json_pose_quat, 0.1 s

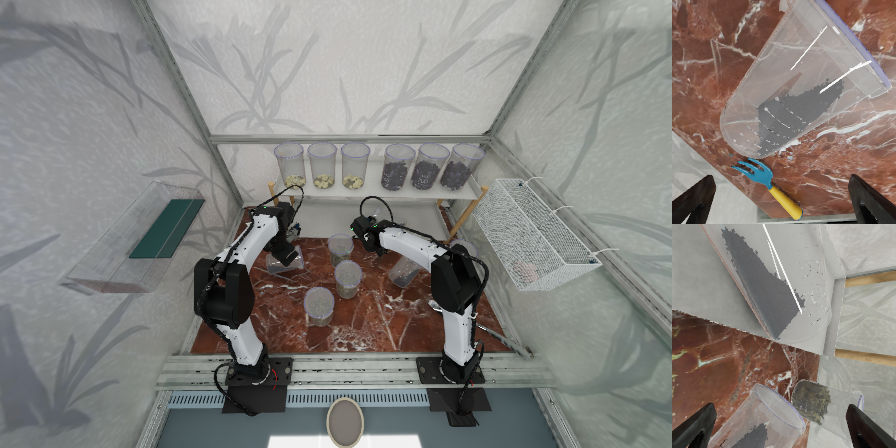R 429 -176 128, 52 -63 -58, 17 -59 79, 93. L 345 280 130, 4 21 -98, -54 -82 -20, 93. Camera -53 61 802, 64 0 -77, -1 -100 0
{"right": {"position": [0.429, -0.176, 0.128], "rotation": [0.409, 0.866, 0.196, 0.210], "gripper": 0.093}, "left": {"position": [0.345, 0.280, 0.130], "rotation": [0.107, -0.954, 0.280, 0.009], "gripper": 0.093}}

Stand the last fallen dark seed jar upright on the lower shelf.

{"right": {"position": [0.446, -0.170, 0.130], "rotation": [0.451, 0.828, 0.257, 0.210], "gripper": 0.094}, "left": {"position": [0.350, 0.275, 0.132], "rotation": [0.128, -0.908, 0.399, 0.002], "gripper": 0.094}}
